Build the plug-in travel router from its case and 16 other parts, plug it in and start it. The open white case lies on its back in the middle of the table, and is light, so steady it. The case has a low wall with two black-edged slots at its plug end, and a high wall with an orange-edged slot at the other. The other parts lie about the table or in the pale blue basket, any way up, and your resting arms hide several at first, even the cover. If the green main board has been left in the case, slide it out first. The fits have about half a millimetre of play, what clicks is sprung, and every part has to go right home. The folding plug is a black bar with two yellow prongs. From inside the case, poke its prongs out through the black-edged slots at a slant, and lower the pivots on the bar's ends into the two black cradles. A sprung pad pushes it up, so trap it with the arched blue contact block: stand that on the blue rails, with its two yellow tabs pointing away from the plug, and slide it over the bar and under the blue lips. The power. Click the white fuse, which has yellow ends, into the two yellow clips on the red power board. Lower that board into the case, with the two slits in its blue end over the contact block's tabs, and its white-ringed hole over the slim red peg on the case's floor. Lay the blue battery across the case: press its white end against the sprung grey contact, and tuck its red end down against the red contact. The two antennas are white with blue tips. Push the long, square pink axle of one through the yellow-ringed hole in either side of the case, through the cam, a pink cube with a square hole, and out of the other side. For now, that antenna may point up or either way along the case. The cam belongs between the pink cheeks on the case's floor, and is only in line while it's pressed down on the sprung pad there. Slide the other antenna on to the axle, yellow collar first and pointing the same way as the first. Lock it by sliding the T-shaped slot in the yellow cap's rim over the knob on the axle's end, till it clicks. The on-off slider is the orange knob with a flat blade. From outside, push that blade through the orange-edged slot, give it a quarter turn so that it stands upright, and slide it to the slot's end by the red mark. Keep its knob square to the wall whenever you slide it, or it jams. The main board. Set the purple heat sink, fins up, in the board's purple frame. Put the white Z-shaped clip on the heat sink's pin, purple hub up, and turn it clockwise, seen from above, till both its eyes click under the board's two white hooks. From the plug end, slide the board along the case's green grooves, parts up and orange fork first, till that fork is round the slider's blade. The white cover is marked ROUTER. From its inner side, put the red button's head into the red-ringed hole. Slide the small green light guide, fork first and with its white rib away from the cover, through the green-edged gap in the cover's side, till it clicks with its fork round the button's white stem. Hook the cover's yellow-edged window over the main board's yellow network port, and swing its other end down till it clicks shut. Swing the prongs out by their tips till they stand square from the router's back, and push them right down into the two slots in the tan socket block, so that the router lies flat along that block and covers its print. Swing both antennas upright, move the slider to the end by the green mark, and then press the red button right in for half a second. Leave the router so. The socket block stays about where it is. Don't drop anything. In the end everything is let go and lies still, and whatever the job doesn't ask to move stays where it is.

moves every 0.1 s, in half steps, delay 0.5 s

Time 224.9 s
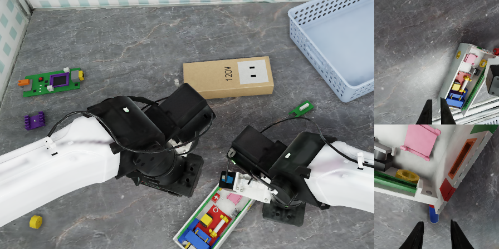C561 R529671297510598515522483596035 L482653301514599510593490465011

R496498502
hold
hold
hold
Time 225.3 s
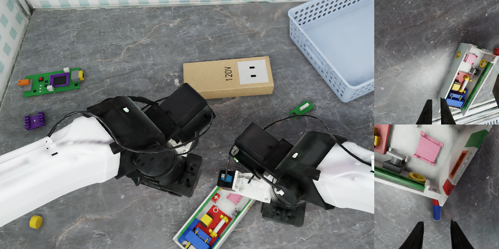C561 R527669296504599514523486596035 L482653301514599510593490465011

hold
hold
hold
hold
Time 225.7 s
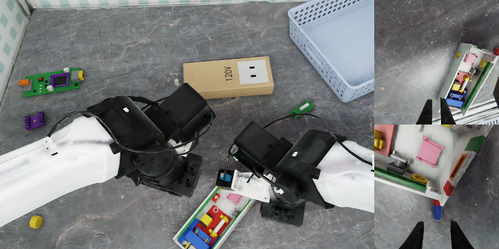C561 R527668296503599513523487596035 L482653301514599510593490465011

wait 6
R502508502
R502514502498500498500
R504526504
R506532506498500496500
R506532506
R508526502
R508526500
R510526497
R512530497
R512530497
